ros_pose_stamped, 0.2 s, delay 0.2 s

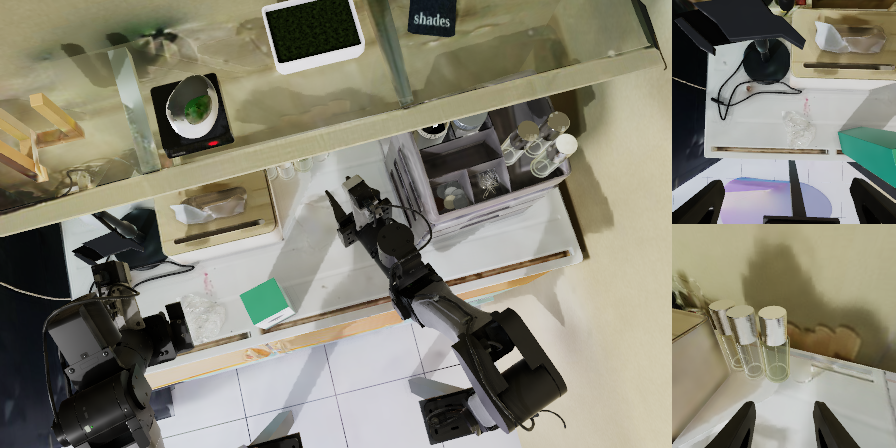R 439 -62 93, 91 34 -22, 34 -94 -3, 42. L 271 268 260, 45 2 -89, 3 -100 0, 92. Camera 161 15 1096, 21 -5 -98, -24 -97 0
right_pose: {position: {x: 0.4388, y: -0.0624, z: 0.0927}, orientation: {x: -0.771, y: -0.127, z: -0.613, w: 0.119}}
right_gripper: {position: 0.0421}
left_pose: {position: {x: 0.2712, y: 0.2684, z: 0.2598}, orientation: {x: -0.973, y: -0.015, z: -0.230, w: 0.005}}
left_gripper: {position: 0.0920}

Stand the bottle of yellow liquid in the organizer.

right_pose: {position: {x: 0.4744, y: -0.0422, z: 0.0949}, orientation: {x: -0.743, y: -0.154, z: -0.636, w: 0.137}}
left_pose: {position: {x: 0.2712, y: 0.2682, z: 0.2600}, orientation: {x: -0.973, y: -0.014, z: -0.230, w: 0.005}}
